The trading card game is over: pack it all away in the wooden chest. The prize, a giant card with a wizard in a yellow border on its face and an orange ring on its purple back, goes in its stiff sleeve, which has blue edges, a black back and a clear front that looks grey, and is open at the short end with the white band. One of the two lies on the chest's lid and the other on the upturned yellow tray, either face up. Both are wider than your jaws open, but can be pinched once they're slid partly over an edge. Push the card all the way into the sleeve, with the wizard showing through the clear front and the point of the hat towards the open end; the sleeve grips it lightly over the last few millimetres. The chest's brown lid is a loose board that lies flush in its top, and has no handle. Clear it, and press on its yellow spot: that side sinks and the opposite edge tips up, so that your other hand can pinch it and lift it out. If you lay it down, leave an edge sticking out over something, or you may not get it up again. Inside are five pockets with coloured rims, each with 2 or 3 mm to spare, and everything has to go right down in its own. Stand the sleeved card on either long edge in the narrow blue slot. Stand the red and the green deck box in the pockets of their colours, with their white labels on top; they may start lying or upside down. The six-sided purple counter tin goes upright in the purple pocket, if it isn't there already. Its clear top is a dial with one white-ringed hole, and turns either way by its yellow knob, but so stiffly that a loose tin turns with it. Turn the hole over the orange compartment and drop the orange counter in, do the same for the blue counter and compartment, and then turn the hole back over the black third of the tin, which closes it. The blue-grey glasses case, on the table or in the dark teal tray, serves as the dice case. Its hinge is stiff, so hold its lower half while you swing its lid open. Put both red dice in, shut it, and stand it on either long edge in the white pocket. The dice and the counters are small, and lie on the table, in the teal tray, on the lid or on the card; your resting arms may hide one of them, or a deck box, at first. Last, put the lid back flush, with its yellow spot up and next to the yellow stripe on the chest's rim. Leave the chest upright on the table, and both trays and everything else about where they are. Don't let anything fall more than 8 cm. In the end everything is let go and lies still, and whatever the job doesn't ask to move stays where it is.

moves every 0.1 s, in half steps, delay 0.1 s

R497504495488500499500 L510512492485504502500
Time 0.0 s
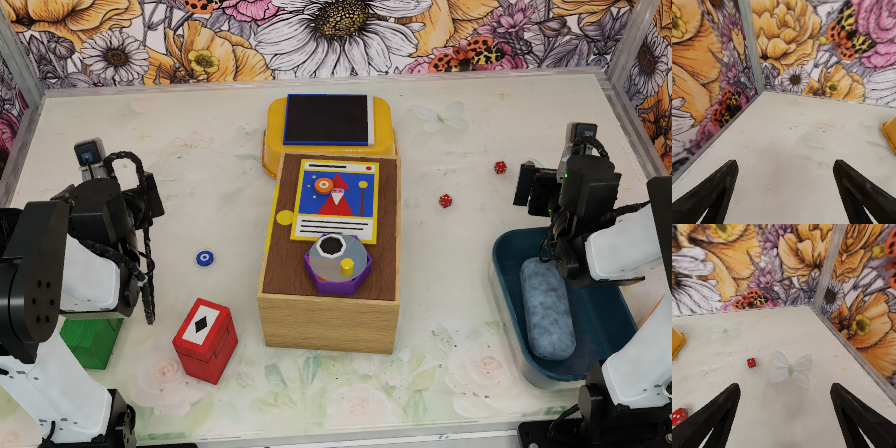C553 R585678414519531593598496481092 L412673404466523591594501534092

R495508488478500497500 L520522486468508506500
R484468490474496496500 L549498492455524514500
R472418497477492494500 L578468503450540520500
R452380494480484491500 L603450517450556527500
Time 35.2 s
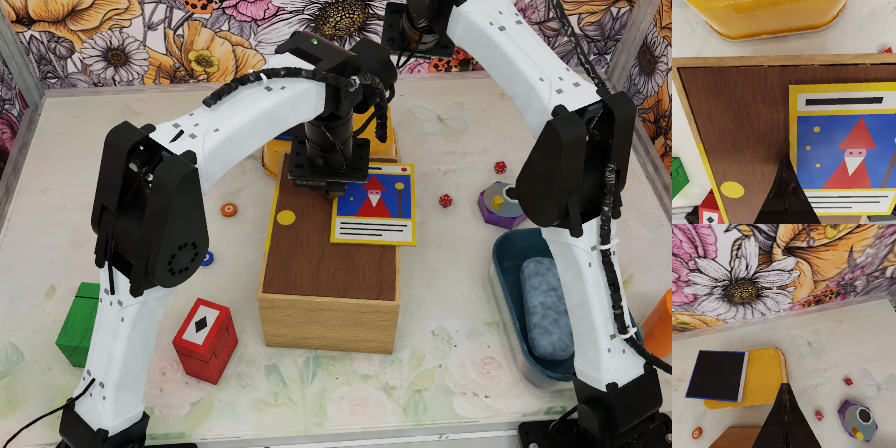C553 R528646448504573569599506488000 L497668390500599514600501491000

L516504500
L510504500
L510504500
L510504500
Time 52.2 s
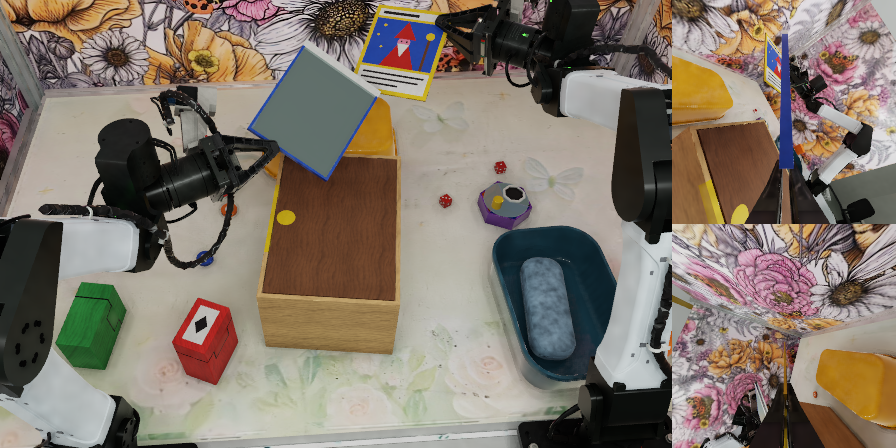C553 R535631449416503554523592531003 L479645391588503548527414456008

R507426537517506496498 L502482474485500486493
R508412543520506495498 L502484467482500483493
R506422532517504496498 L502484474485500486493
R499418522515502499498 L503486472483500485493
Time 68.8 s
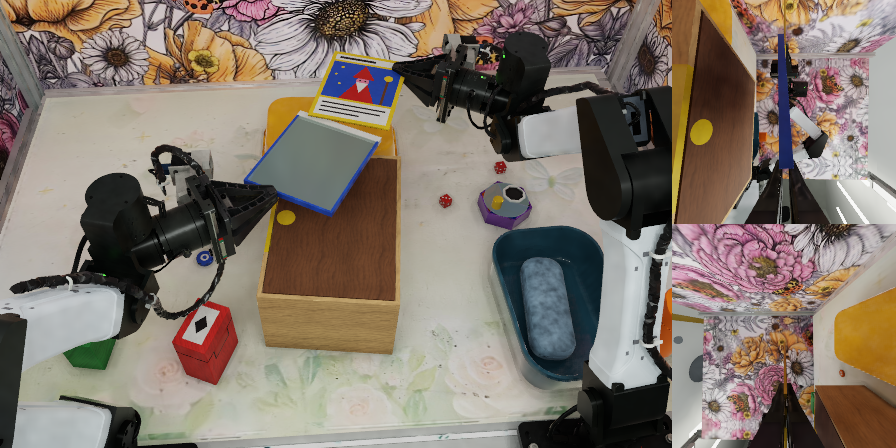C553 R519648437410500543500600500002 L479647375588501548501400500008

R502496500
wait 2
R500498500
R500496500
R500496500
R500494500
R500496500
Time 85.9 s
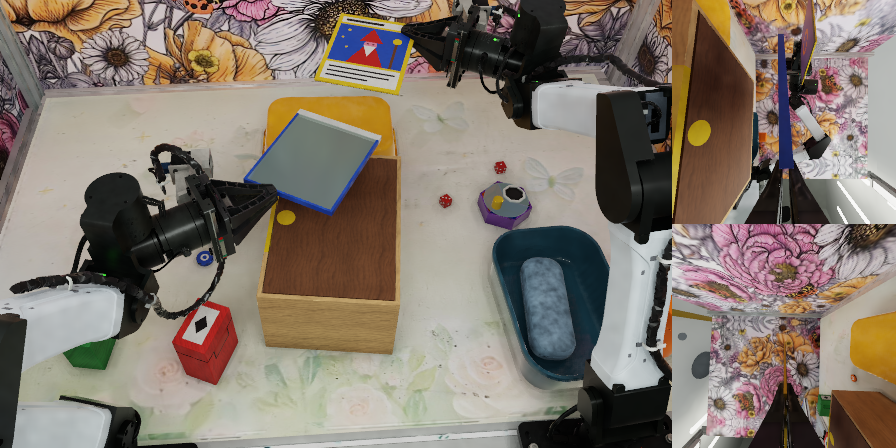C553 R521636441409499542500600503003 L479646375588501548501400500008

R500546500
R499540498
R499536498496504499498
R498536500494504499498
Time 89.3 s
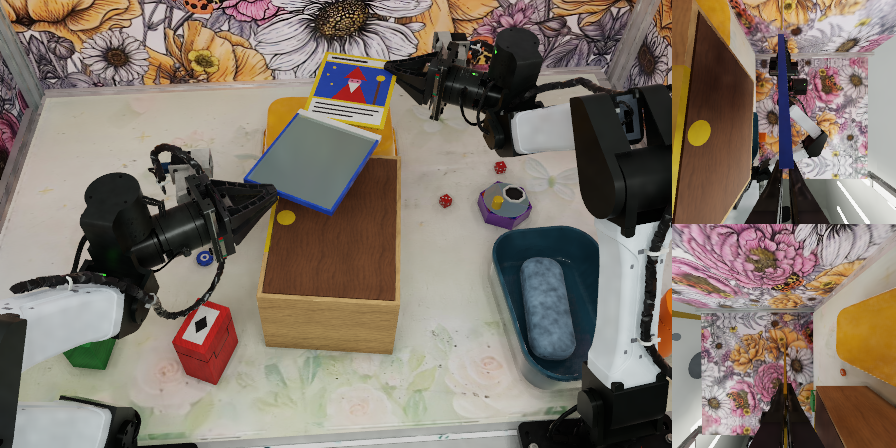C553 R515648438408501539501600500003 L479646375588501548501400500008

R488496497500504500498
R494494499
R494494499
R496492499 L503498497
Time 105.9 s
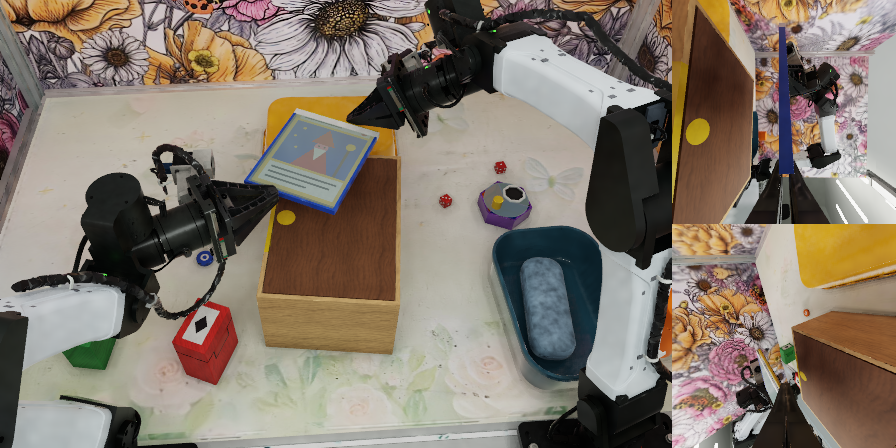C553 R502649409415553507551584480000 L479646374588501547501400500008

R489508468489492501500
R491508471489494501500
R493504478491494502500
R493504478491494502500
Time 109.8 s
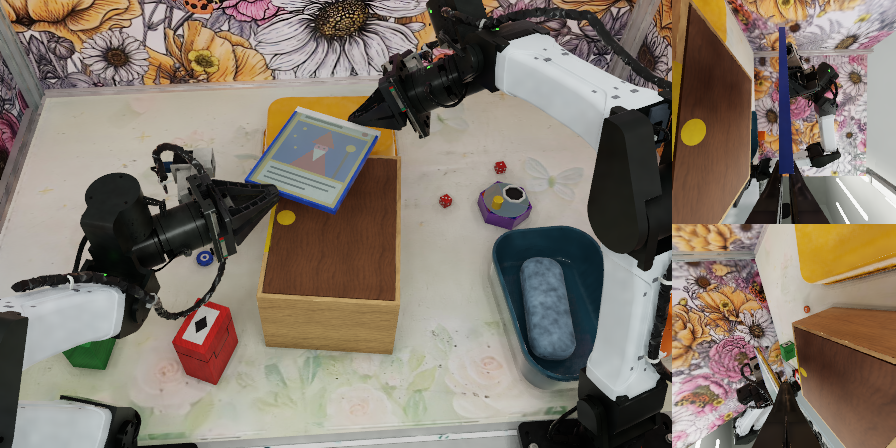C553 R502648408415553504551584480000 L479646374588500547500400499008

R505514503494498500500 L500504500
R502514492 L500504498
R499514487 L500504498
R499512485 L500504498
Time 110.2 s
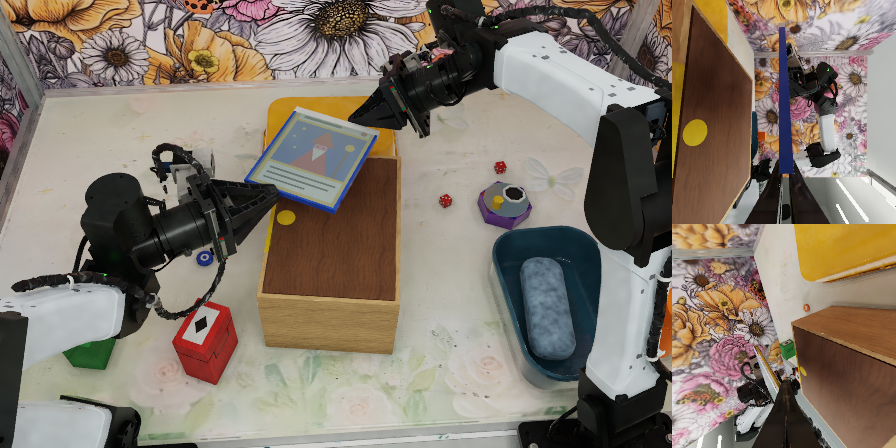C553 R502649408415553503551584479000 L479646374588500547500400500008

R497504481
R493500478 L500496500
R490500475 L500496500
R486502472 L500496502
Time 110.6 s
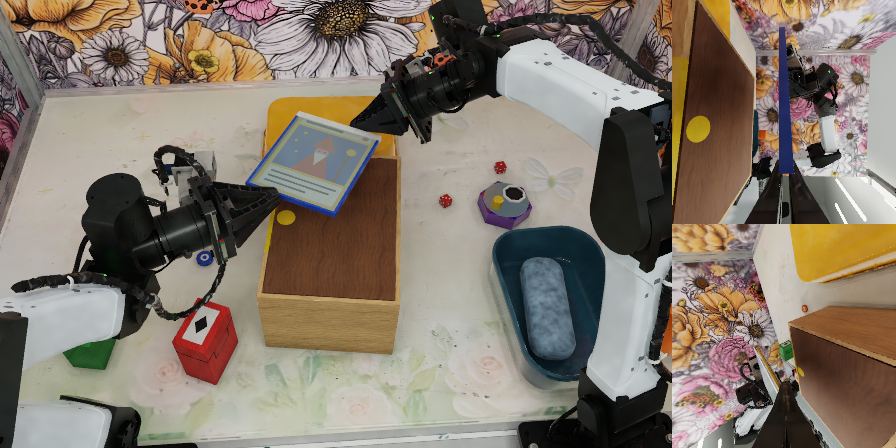C553 R503650407415553505551584479000 L479647374589501546501400501008

R483502467494496500500 L500496502
R482504465491494502500 L499498504
R480504464491492502500 L499498504
R480504466489492501500 L499498504
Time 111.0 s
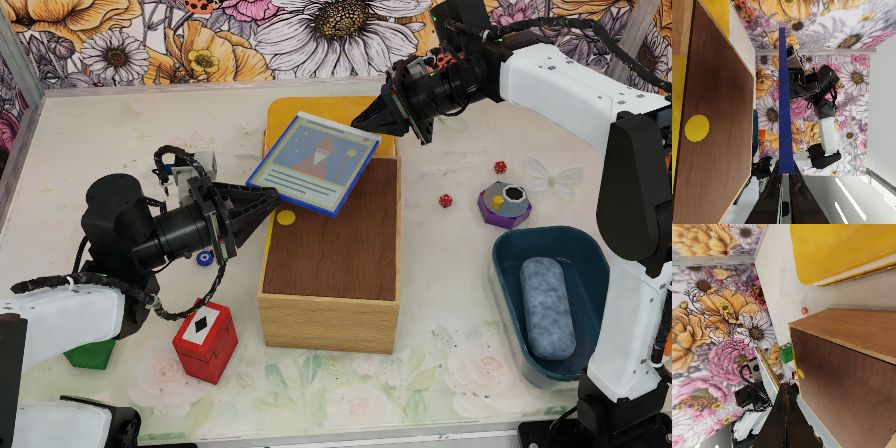C553 R503650407416553508550584479000 L479647374589501546501400500008

R480504466489490501500 L499498504
R480502466489490501500 L499496504
R480502464489490501500 L499496504
R480502464489490501500 L499496506
R480502466491490502500 L499496506
R482502467489490503500 L499496504
R480502464489490503500 L499496506
R480502464489490503500 L499496506
R485504469489488503500 L499496504
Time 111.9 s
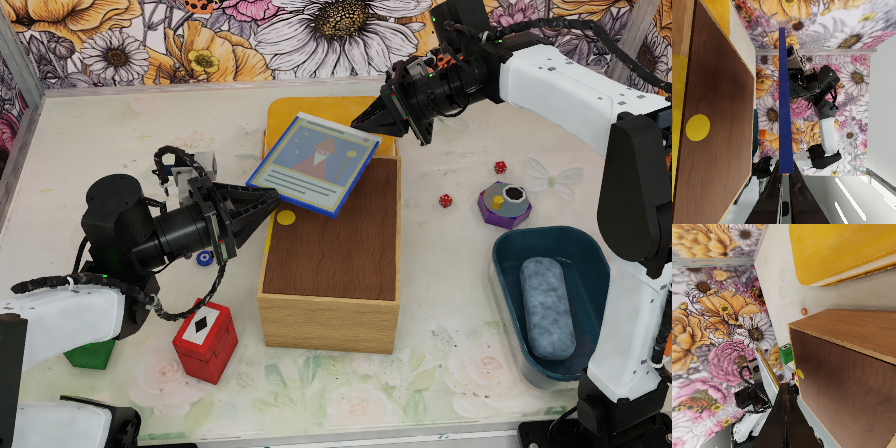C553 R503650407416553509551584479000 L479647374589501546501400501008

R488504472487486501500 L499496504
R497504489487486501500 L499496504
R504504507487488503500 L499496506
R505508520489490503500 L498500508
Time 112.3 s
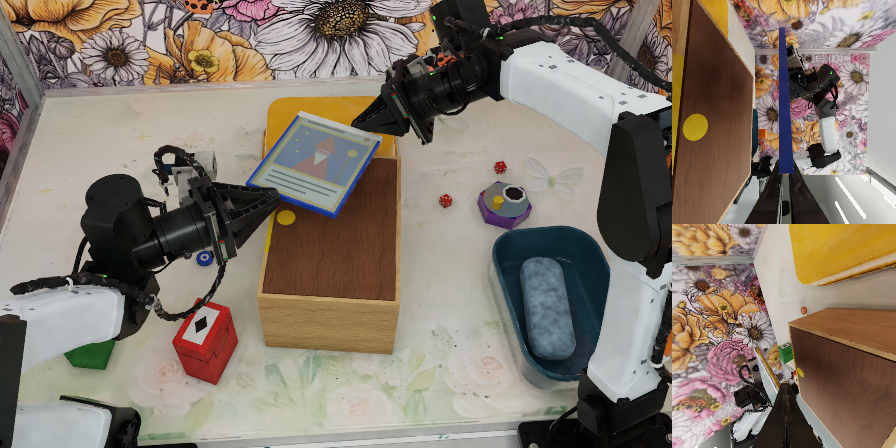C553 R503649407416554507552583480000 L479646373589500546500400499008

R509512529491494504500 L499502506
R509510523495498503500 L499502504
R503510513
R498510500498502501500
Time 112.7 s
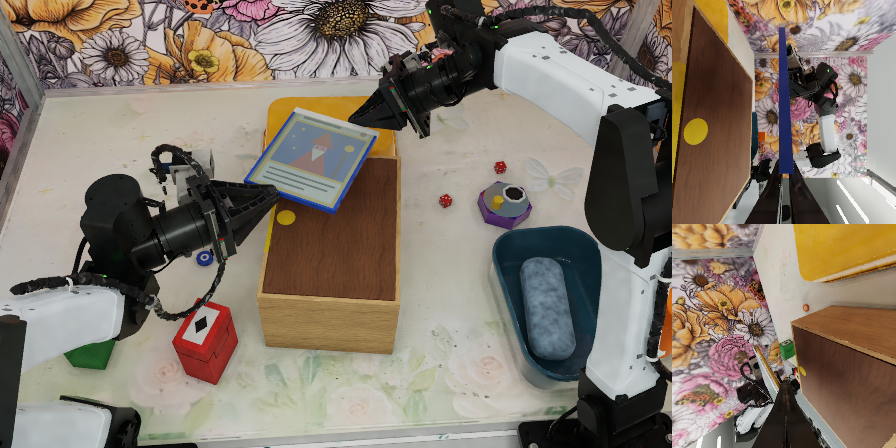C553 R502649408415553503551583479000 L479646374588500548500400499008

R494510490
R496508491
R494500482 L500496498
R489496477 L500494498
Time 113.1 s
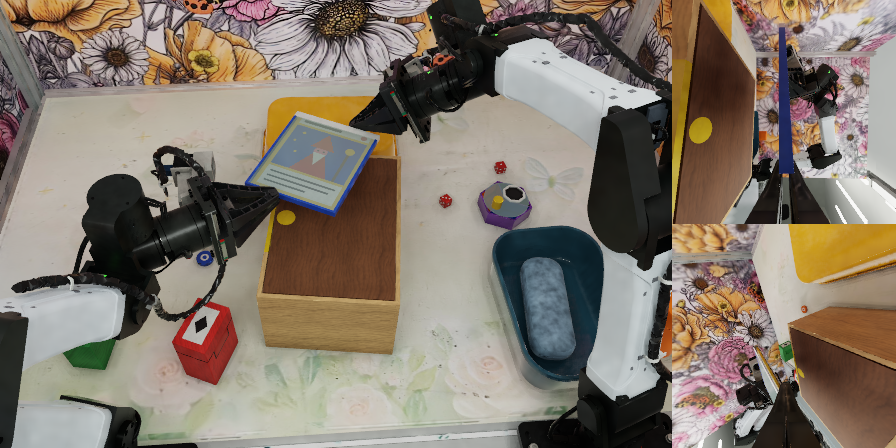C553 R503650407415553505551583478000 L479647374588501547501400501008

R486498472 L500494500
R483498469 L500494500
R481498470495494503500 L500494502
R478498466493492504500 L500494502
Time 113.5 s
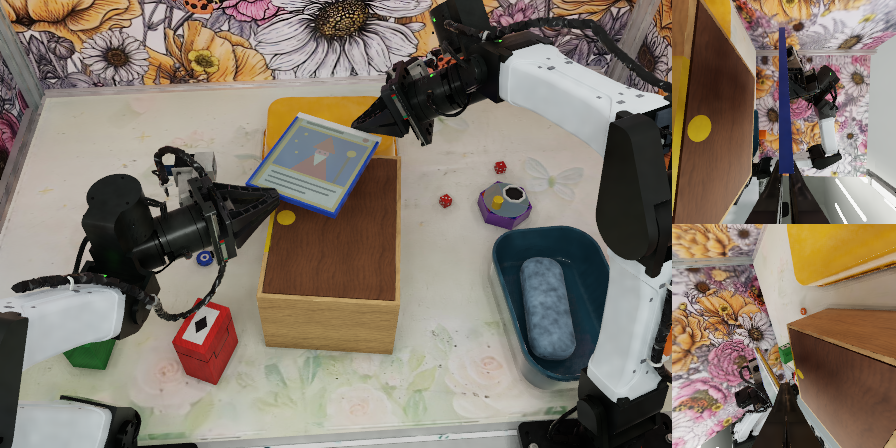C553 R503650407416554508551583478000 L479647374589501546501400501008

R477500461491490504500 L499494504
R476500457491490504500 L499494504
R476500457491488504500 L499494504
R476502457489488503500 L499494504
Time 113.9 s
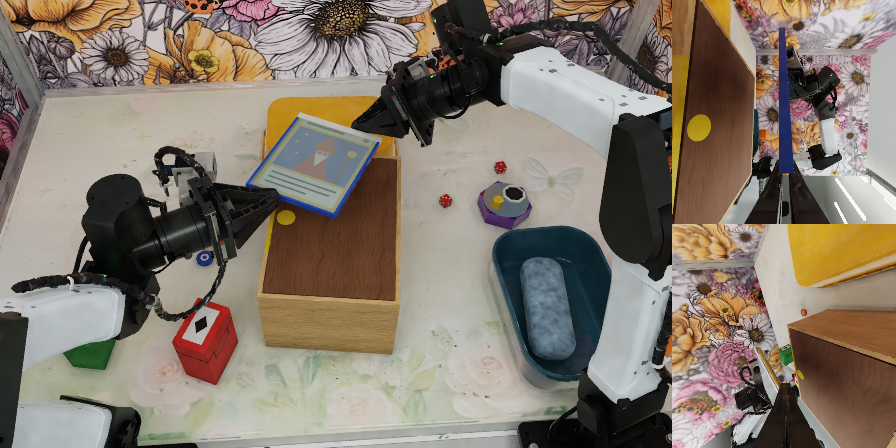C553 R503650407416553510551584478000 L479647374589501546501400501008

R475502459489486503500 L499494504
R475502459489486503500 L499494506
R477502459489486503500 L499494506
R477502459489486503500 L499494506
R477502459489486503500 L499494506
R477502459489486503500 L499494504
R475502459489486503500 L499494506
R477502459489486503500 L499494506
R482502465487486503500 L499494506
R487502470487486503500 L497496505
R499500487487484503500 L495498513507490506493
R512498503487484503500 L493498519510484511493
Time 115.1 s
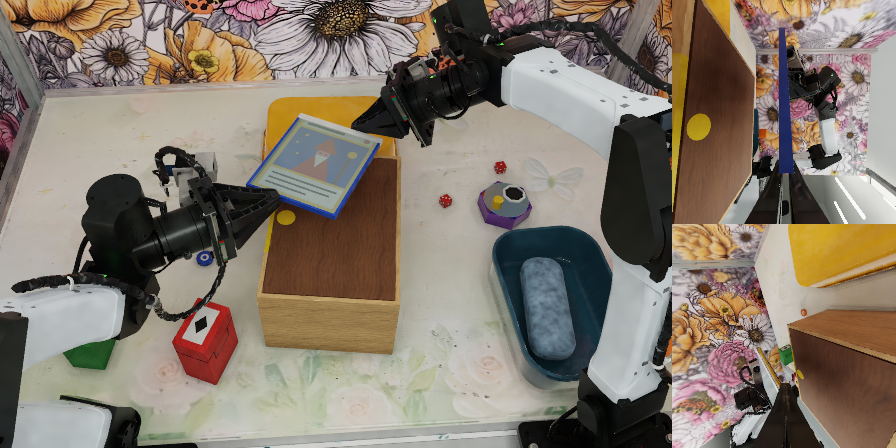C553 R503650406416554510551583479000 L480647373589501545501400501008

R531490518487486503500 L488498530517474521493
R551490525489490503500 L484500539522468528493
R564486510497498503500 L480504540526466537493
R569484496505504503500 L479508536525466541493
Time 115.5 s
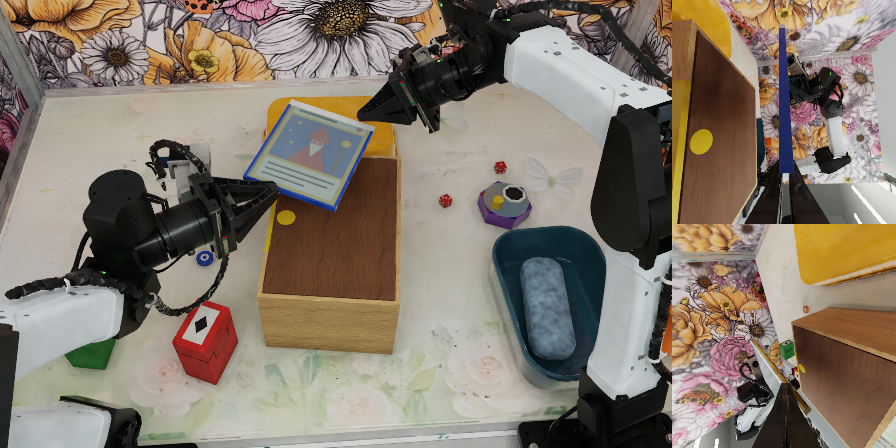C553 R506646408415553504551584480000 L478646377584503555509401492008

R556492466519510505500 L482512522522474543493
R543486443531516508500 L489516510518482544493
R529482450537516509500 L493516504513488538493
R524486471541520510500 L494514499512490536493
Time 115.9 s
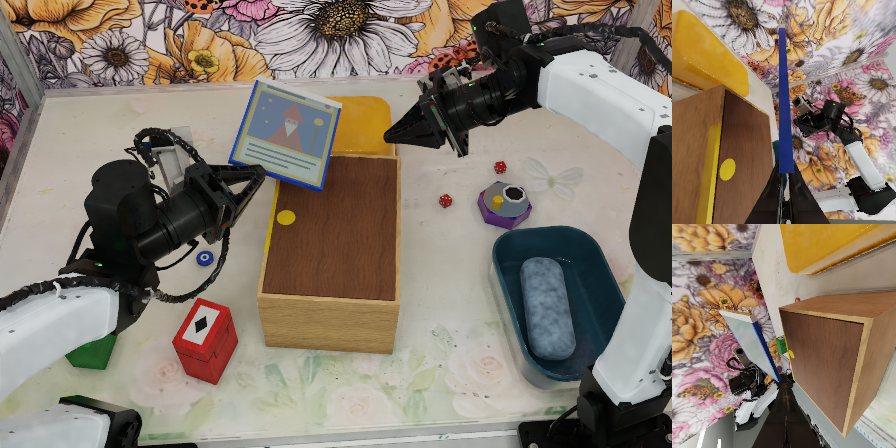C553 R516647394414551509549585480000 L474646383570512570533407483008

R517500482539520510500 L495512495510494533493
R519518472535522509500 L496508493510494533493
R515506491529520507500 L500504494508498527493
R515498499529520507540 L500502492508500527493
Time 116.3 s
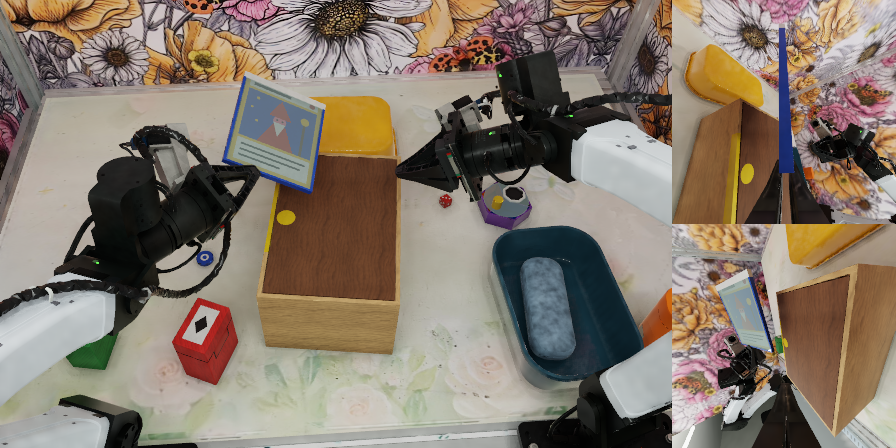C553 R518652383413546518545589487000 L472647384562518576548414481008

R515498506529518509540 L499502489508500527493
R517512498523518508527 L499502487508502525493
R516508500521516507500 L501500488507502522493
R512496511521516505500 L505498489506504518493
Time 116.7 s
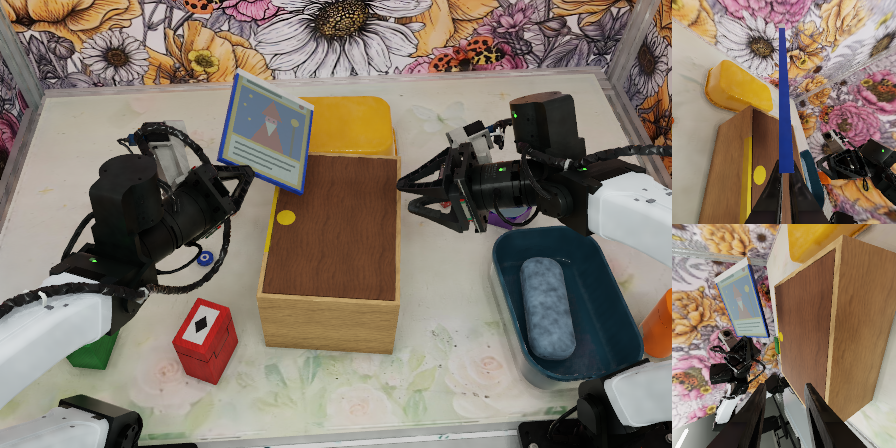C553 R519655377413542525541591491041 L469648384557522579558421481008

R510494517519514505500 L505498487506504518493
R510494519516512504500 L505496487506504518493
R510498519514512503500 L505494487506504518493
R510500517512512501500 L505492487506506518493
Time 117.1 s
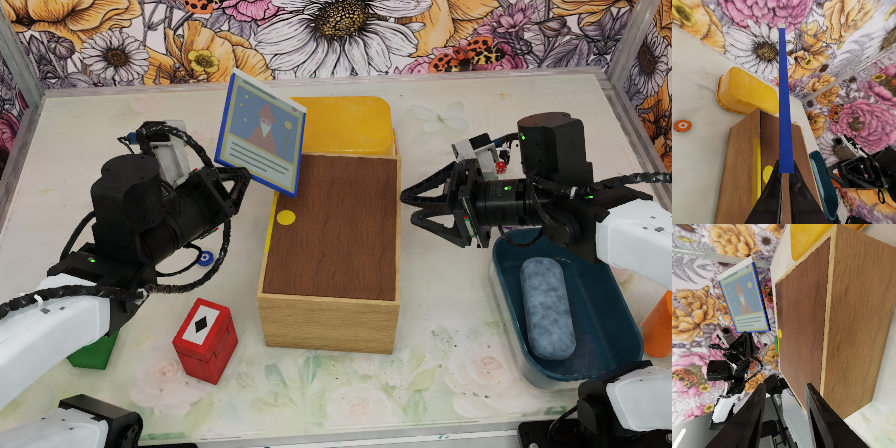C553 R520656374412539527539592494041 L468648384553526581565427480008

R510498519512512501500 L505494487506506516493
R509494523512510501500 L504494484506506518493
R508494527510510500500 L504492484507506520493
R507492529510510500500 L506490483506506518493
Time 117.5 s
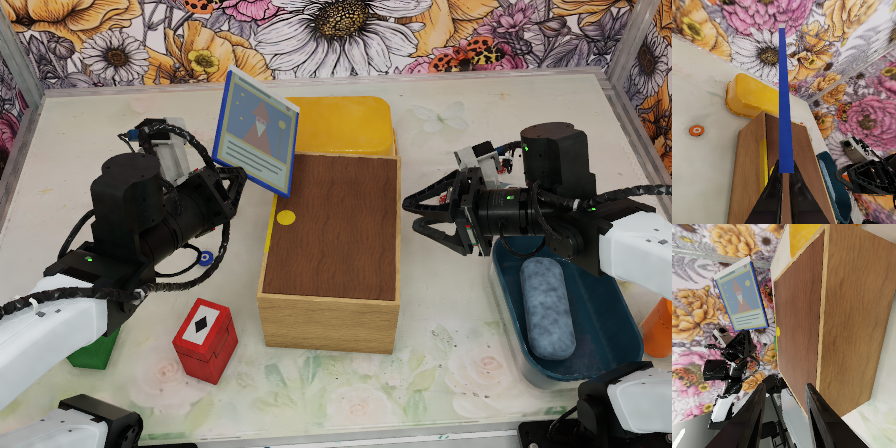C553 R521657373412539528539592494041 L467648384549528583572434480008

R507492529510510500500 L508490485505506514493
R507492529510510500500 L510494486502508509493
R507492529510510500500 L511496488501508504493
R506494526508508500500 L514494487500510502493
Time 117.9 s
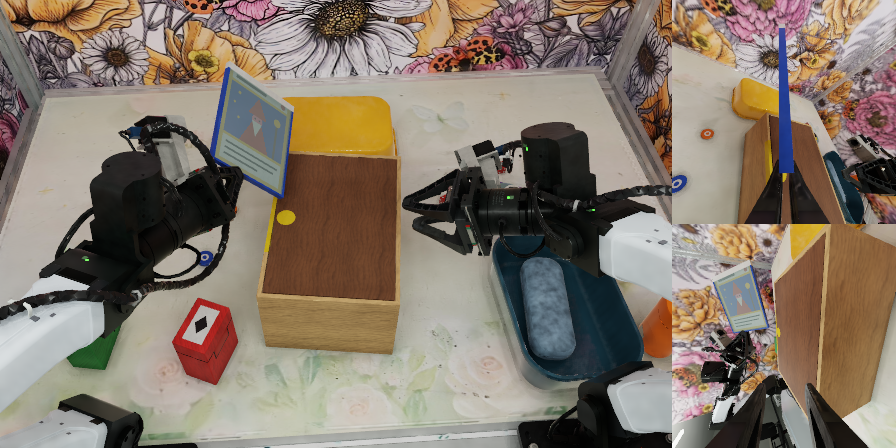C553 R521656374412538530538592496041 L466648384547529584576438479008

R504498517504506499500 L514492487500510500493
R503502513 L516492487500510500493
R504502509 L513492489502508500493
R503502505 L513496491500508500493
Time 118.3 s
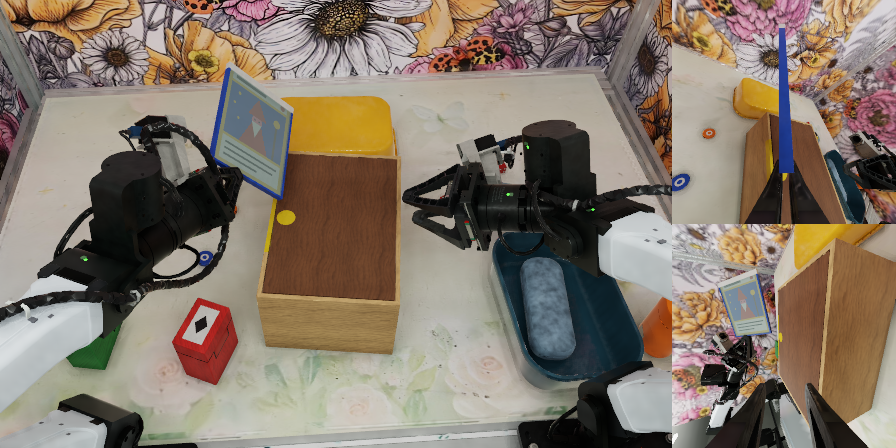C553 R521656376413537533538592497041 L467647383547529583576439478008

L508498494
L505500497
hold
hold
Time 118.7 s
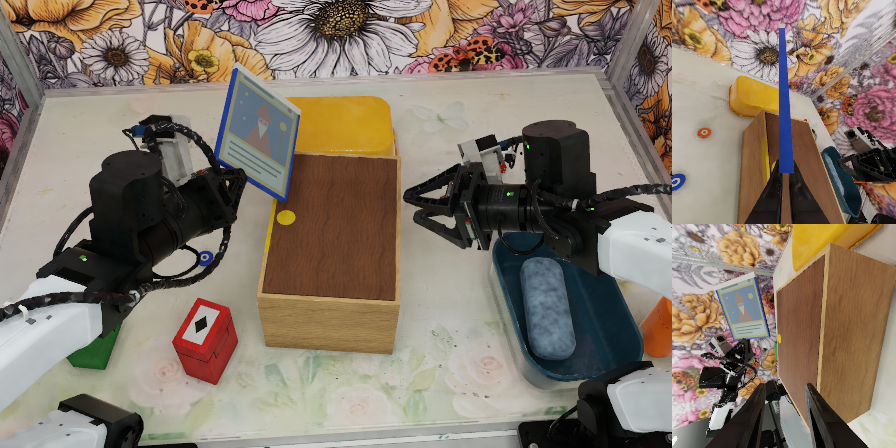C553 R521656376413537533538592497041 L468647382549529582576439476008

L500500502502500499493
L499502504
L499508504504498499493
L499516504
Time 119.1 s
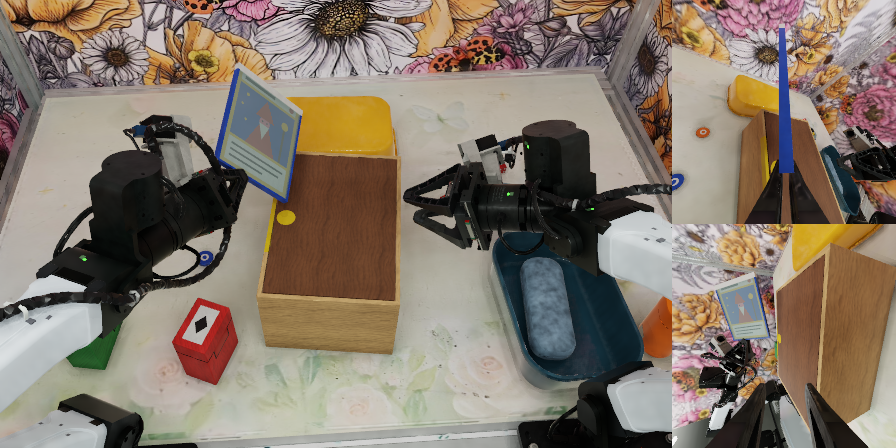C553 R521656376413537533538592497041 L468647382550529581575439476008

L499526504
L497540503
L497548503
L497548503
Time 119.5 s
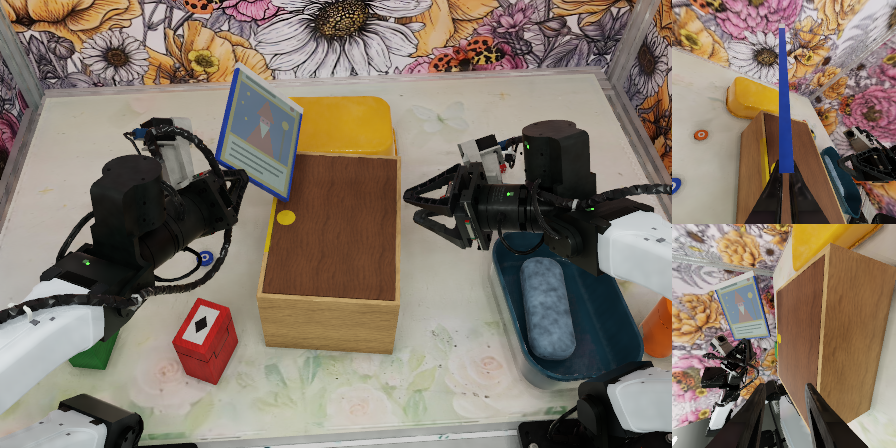C553 R521656376413537533538592497041 L468649382550528582575439475008

L498534501
L498530501
L498528501
L496534501
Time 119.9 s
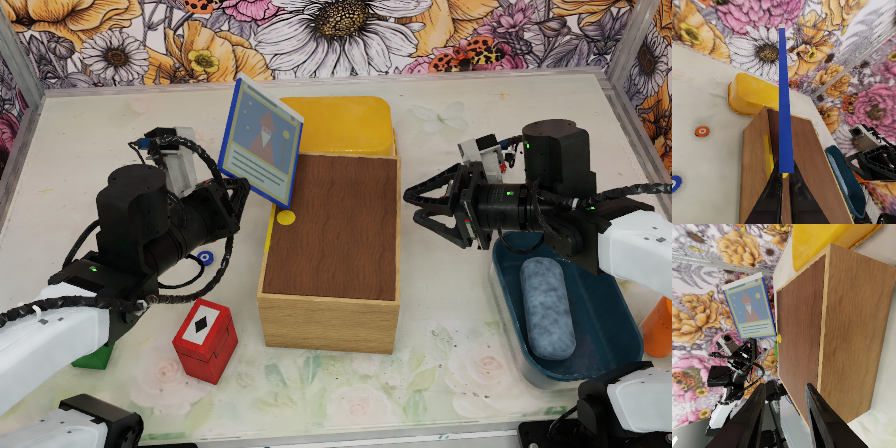C553 R521656376413537533538592496041 L468652383550527582575439475008

L496534499
L496534499
L497536497496498501493
L495538497
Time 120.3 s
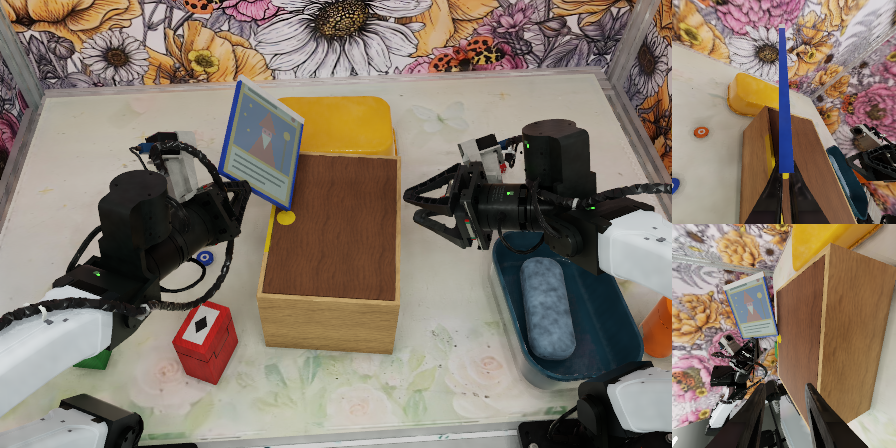C553 R521656376413537533539592496041 L468653383550526582574439474008

L495538497493498502493
L495538497493498502493
L495538495493498502493
L495538495493498502493
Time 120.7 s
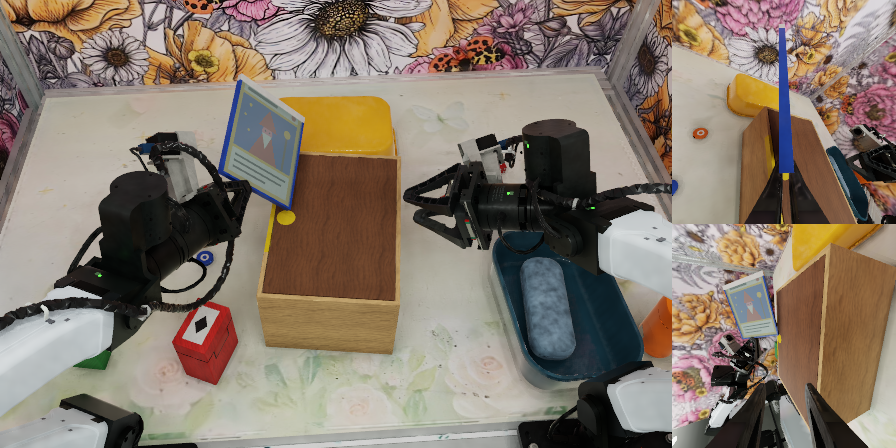C553 R521656376413537533539592497041 L468653383550526582574439474008

L495538495493498502493
L495538495493498502493
L495538495491498504493
L495536495489498503493
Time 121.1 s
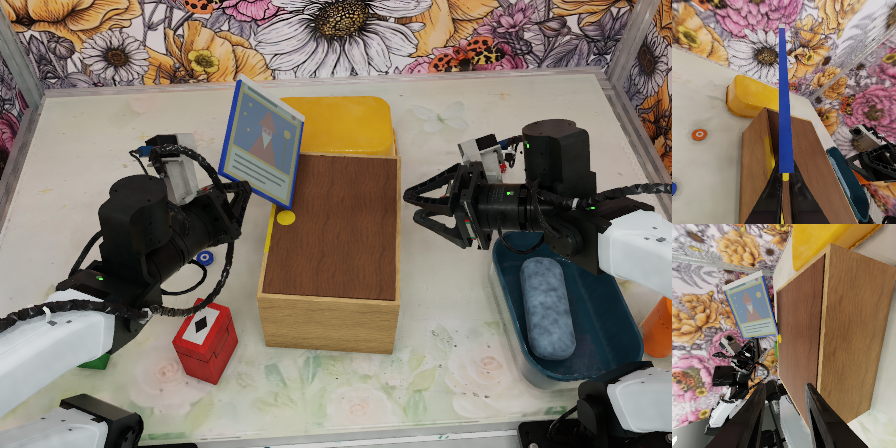C553 R521656376413537533539592497041 L468653383551524583574439473008

L495532497489498503493
L495528495491498504493
L497522495491500504493
L497514495493500502493
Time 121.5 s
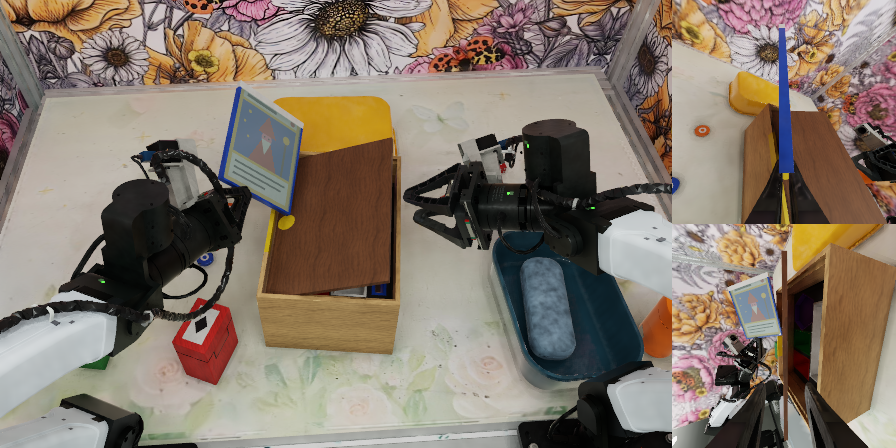C553 R521656376413537533539592497041 L468656383550526583574438474008

L499514498493500502493
L499514496493500502493
L499514496493500502493
L499514498493500502493
L499512498495500503493
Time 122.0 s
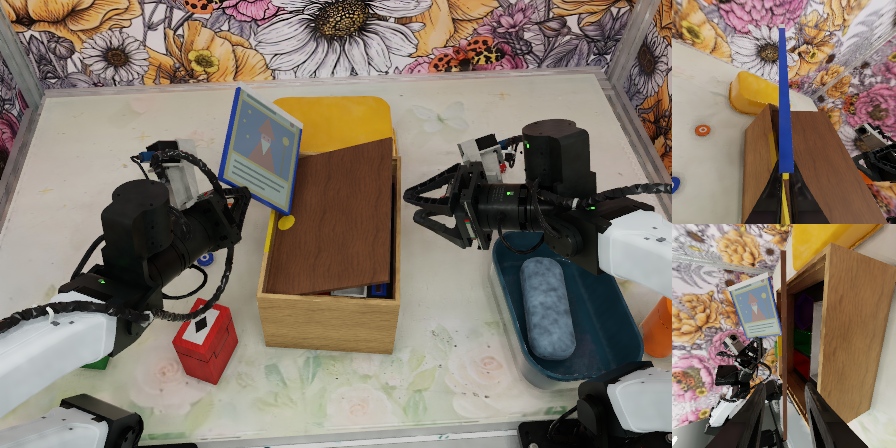C553 R521656376413537533539592497041 L468656383550526583575438475008

L500512498
L500512498
L499512498
L499512498
L499512498
L500514498
L500514498
L499518498
L499520498
L499522498
L499520496
L499520496
L499520496
L499520498
L499520498
L499520498
L499520496
L499520496
L499520496
L499522498
L499524498
L499528498
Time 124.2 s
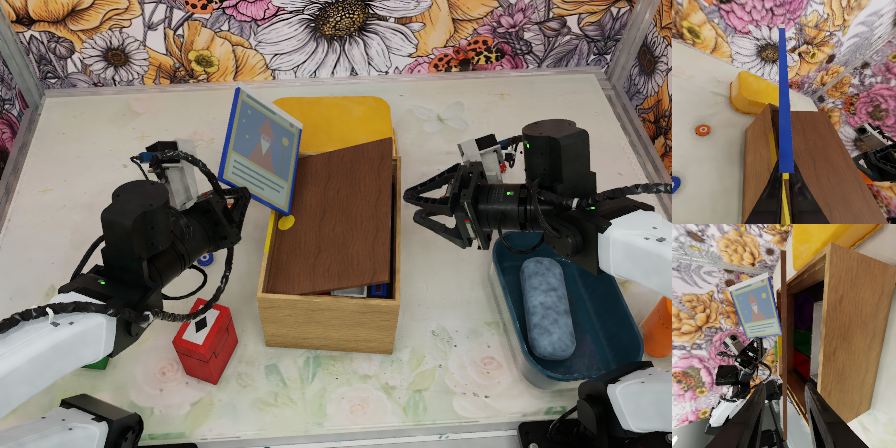C553 R521656376413537533538592497041 L468656383550526583574438475007

L499532496
L499532498
L499534496
L499534496493500502493
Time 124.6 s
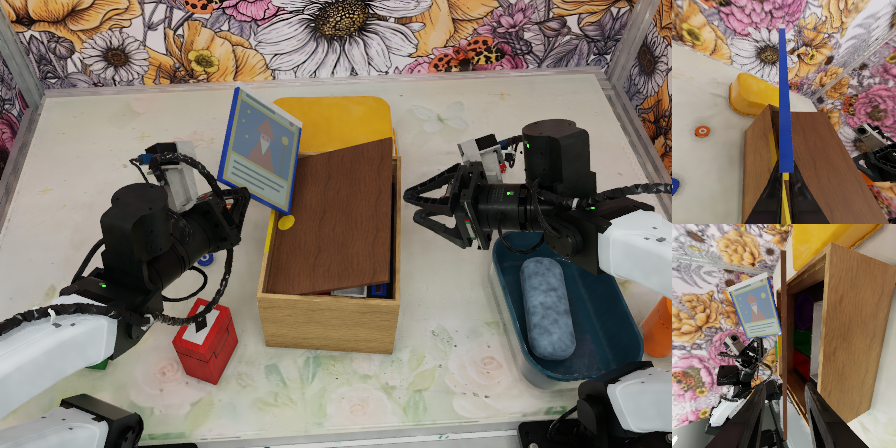C553 R521656376413537533538592497041 L468656383550524583574438474007

L499534496493500502493
L499534496493500504493
L499534496493500504493
L499534496493500504493
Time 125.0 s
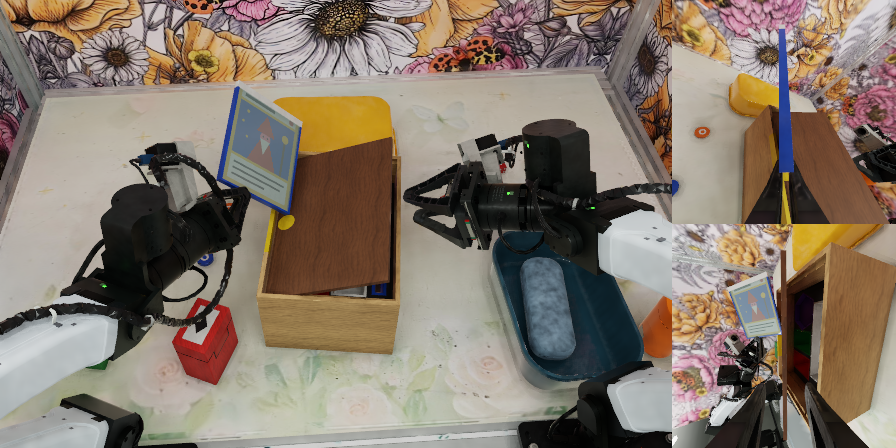C553 R521656376413537533538592497041 L468656383550524584574438473007

L499534496493500504493
L499534496493500504493
L499534496493502504493
R497498505503502503500 L500534494493502504493
R491496510507502506500 L500534494493502504493
R484502517506504508500 L501534494493502504493
R479516519504504509500 L501534494493502504493
R473530518500506506500 L501534494493502504493
